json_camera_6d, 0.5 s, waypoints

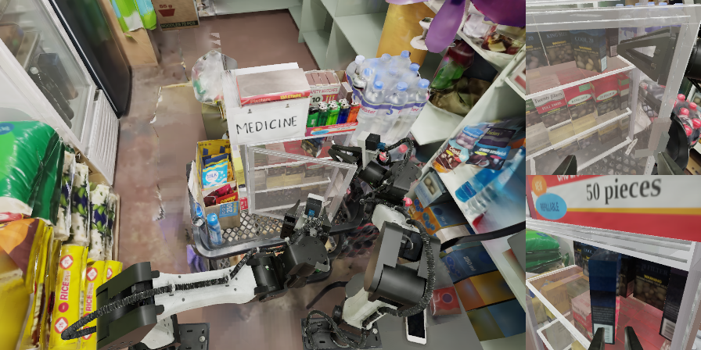R 194 -67 789, -79 -55 27, 61 -65 46, 15. L 117 81 709, 31 -68 66, 95 27 -16, 58. Camera 901, 1 -57 -82
{"right": {"position": [0.194, -0.067, 0.789], "rotation": [0.077, -0.524, -0.848, 0.607, -0.650, 0.457], "gripper": 0.015}, "left": {"position": [0.117, 0.081, 0.709], "rotation": [0.070, -0.676, -0.733, 0.949, 0.272, -0.160], "gripper": 0.058}}

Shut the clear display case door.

{"right": {"position": [0.226, -0.044, 0.778], "rotation": [0.072, -0.552, -0.831, 0.632, -0.619, 0.466], "gripper": 0.004}, "left": {"position": [0.118, 0.077, 0.714], "rotation": [0.070, -0.671, -0.738, 0.950, 0.271, -0.156], "gripper": 0.044}}
